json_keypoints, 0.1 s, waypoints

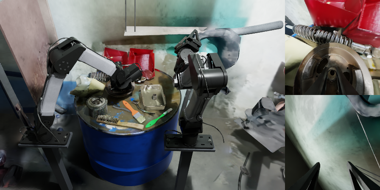R 350 -320 339, 85 -28 44, 53 46 -72, 68. L 345 21 54, 74 19 -65, 25 -97 0, 24. Camera -614 -133 790, 77 3 -64, 3 -100 0
{"right": {"points": [248.2, -286.1, 285.7, 327.3, -340.5, 370.1, 373.3, -300.2, 307.4]}, "left": {"points": [256.7, -1.8, 132.0, 350.6, -0.8, 54.1, 339.8, 41.8, 54.0]}}

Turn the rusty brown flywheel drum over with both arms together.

{"right": {"points": [247.9, -285.9, 286.1, 325.5, -340.8, 371.5, 372.8, -300.1, 309.5]}, "left": {"points": [255.4, 0.4, 132.4, 346.4, 14.9, 54.8, 341.2, 34.2, 55.0]}}
